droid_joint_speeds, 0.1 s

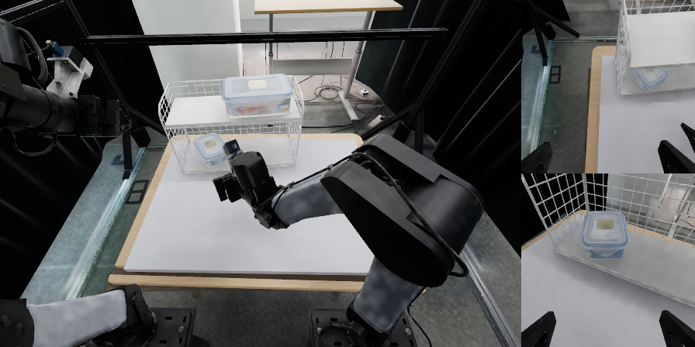R joints 43 100 41 32 12 5, 361 56 104, 78 44 -44, 50 -87 1, 94. L joints 19 71 83 -59 13 14, 321 300 309, 69 0 -72, 0 -100 0, 94. Camera -55 -34 585, 65 2 -76, 1 -100 -2

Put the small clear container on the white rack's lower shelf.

[0.00, -0.01, -0.01, -0.03, -0.01, 0.00, 0.00, 0.00, 0.00, 0.00, 0.00, 0.00, 0.00, 0.00]
